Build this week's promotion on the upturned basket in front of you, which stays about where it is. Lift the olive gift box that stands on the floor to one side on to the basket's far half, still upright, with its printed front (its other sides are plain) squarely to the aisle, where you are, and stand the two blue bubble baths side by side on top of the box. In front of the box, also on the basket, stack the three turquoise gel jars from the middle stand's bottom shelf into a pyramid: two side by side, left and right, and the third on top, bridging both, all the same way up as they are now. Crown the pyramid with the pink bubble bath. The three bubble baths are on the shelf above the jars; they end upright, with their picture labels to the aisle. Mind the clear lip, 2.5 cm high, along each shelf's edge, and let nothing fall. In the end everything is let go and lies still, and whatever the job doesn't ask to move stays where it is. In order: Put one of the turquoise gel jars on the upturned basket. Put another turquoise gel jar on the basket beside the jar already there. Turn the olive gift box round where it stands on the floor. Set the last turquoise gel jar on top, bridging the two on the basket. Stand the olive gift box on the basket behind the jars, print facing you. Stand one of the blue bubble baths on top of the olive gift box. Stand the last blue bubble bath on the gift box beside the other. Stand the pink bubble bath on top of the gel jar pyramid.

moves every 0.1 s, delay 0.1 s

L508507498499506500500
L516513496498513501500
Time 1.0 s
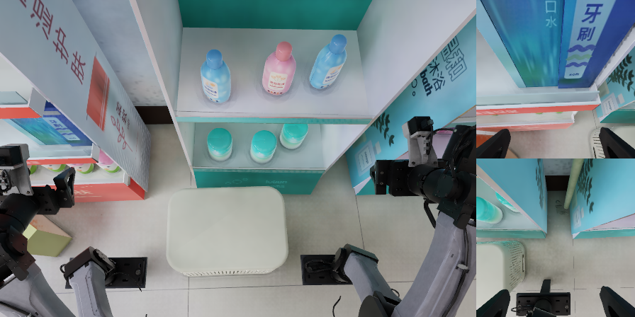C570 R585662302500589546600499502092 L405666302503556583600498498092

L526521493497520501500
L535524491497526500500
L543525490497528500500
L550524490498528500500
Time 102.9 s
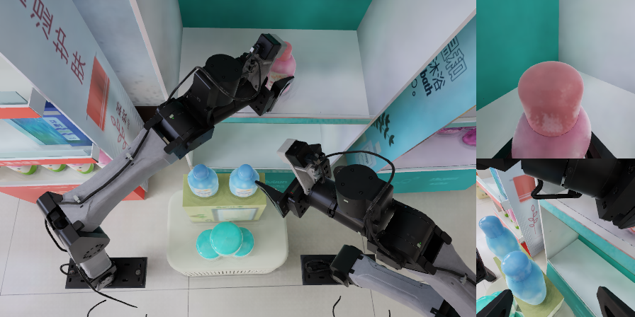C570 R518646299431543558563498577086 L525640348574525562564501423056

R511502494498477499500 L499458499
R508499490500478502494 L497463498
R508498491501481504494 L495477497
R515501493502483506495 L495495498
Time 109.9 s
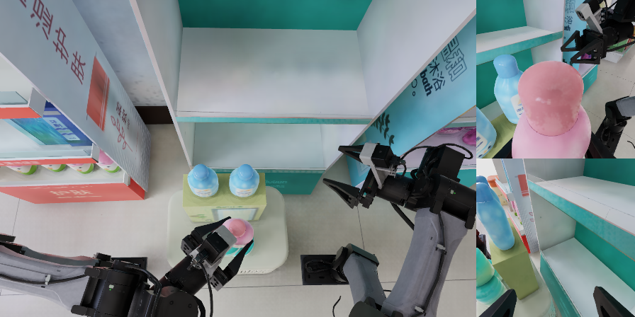C570 R551658303417527548550500587079 L503657270570524567569500427056

L478517508505487504490
L482516507505489504490
L485518507505491504490
L487519505505493504490
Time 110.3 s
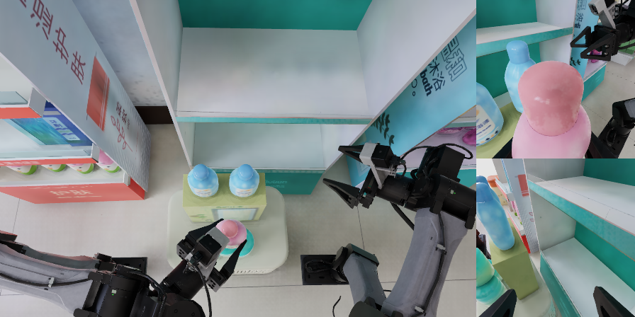C570 R551658303417527548550500587079 L500660271566524571574498432056

L488518504504494504490
L489515503504494502490
L490510503504495500490
L490508503504495501490
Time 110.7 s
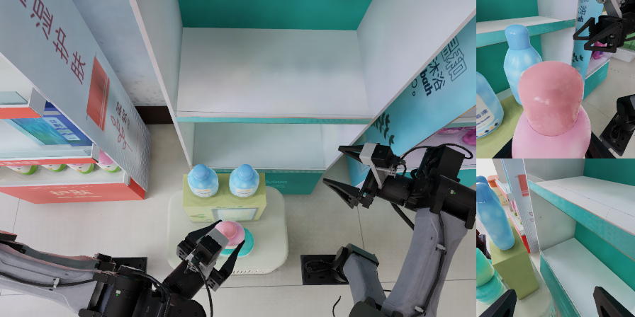C570 R551658303417527548550500587079 L500665271565525572574499433056

L490505504504495501490
L491503504504494501490
L491503503504495502490
L491504504505495502490
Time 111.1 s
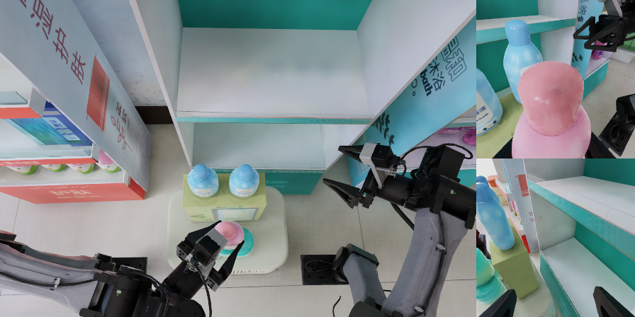C570 R551658303417527548550500587079 L499665271565525572574498433056

L491504504505495503490
L492503505504495503490
L494501504503496502490
L496501503502498502490
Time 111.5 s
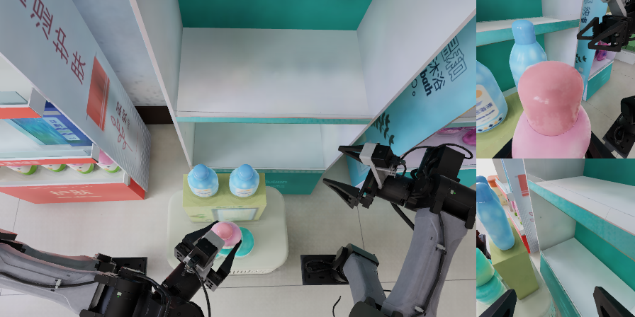C570 R551658303417527548550500587079 L498666271563523574576500436056

L498502501
L499502500
hold
hold
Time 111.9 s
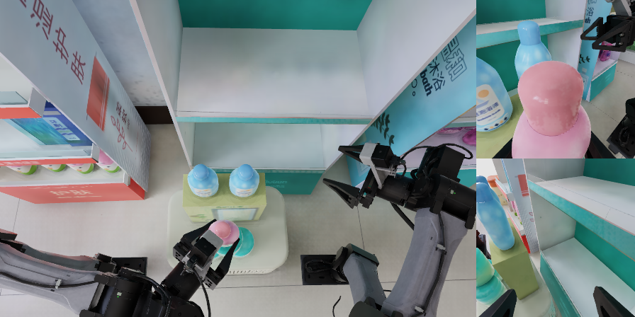C570 R551658303417527548550500587079 L497666272561523576578502437056

hold
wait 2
L501504499
L501507499
L501510499
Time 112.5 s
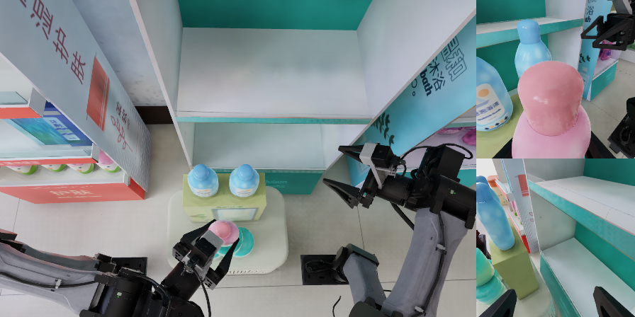C570 R551658303417527548550500587079 L497667272561523576577503437056

L501510499
L502509499499501499490
L503510498499501501490
L503510498500502502537
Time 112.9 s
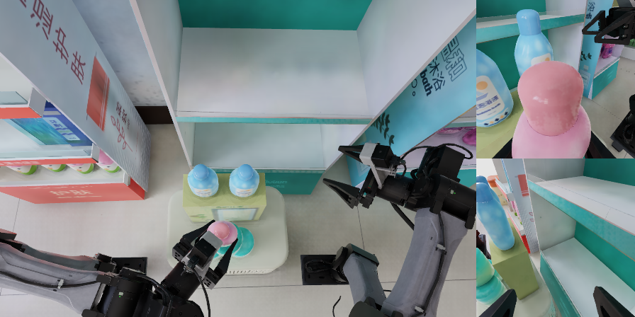C570 R551658303417527548550500587079 L496669272561523576578503437056

L503510498500502502537
L503509498500502503527
L503507498
L503506498
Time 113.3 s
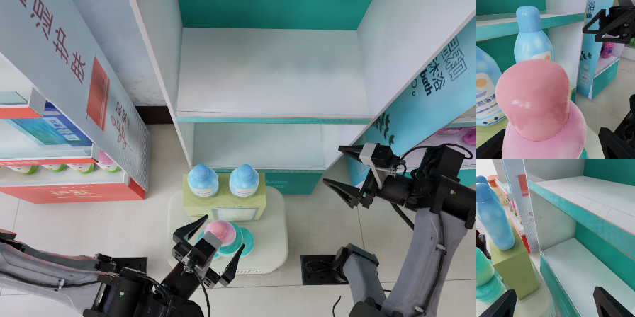C570 R551658303417527548550500587079 L496670272561523576578503437091

L503506498
L497494491
L491482484500503501500
L484471477500503500500
L477464478499501499500
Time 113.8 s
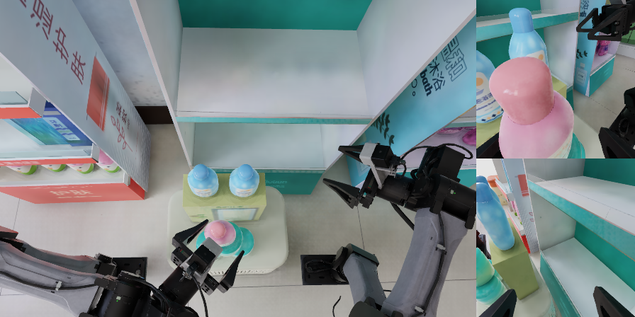C570 R551658303417527548550500587079 L496668268564524573575504434091

L475471485
L476482493501497501500
L479494498503495503500
L483498499504496503500
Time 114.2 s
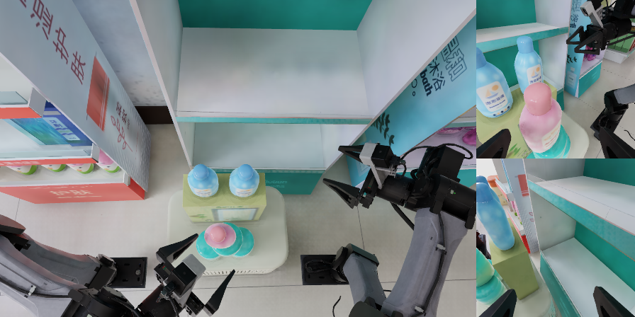C570 R551658303417527548550500587079 L491658260567524570572499431091

L489497501503496502500
L491497501503496502500
L492496500503496501500
L492495497503497501500
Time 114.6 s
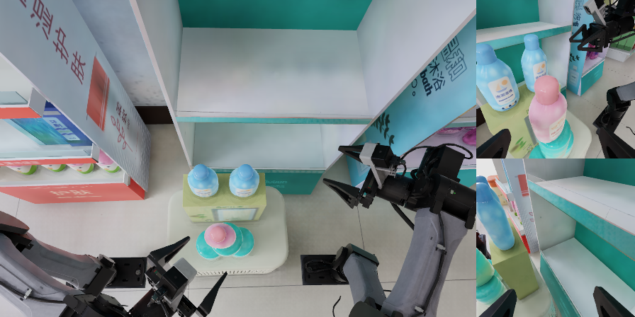C570 R551658303417527548550500587079 L488658259566524571573500432091

L491495498503497501500
L491495499503497501500
L493496501504497501500
L494497503504497502500
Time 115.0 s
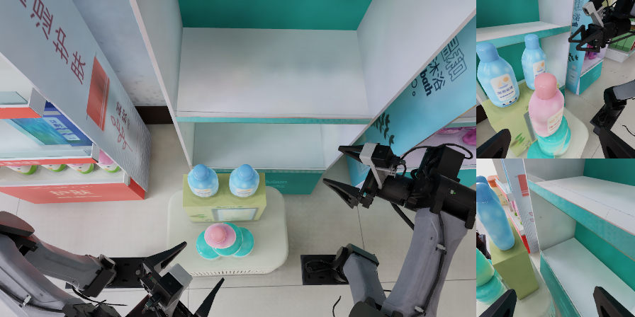C570 R551658303417527548550500587079 L487657256566525571573498432091

L496497503504497502500
L498496503504498501500
L498496502504498501500
L498496502505499501500
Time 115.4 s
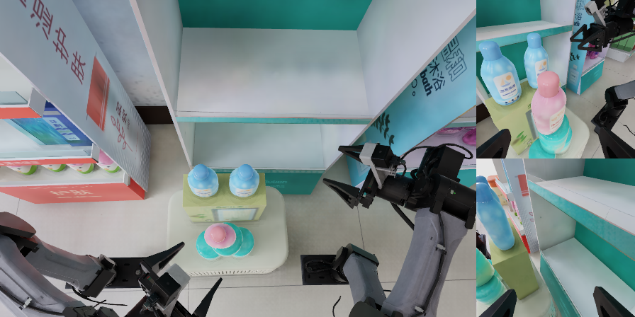C570 R551658303417527548550500587079 L486657257565525571574498433091

L499497502504499501500
L499498501503499501500
hold
hold
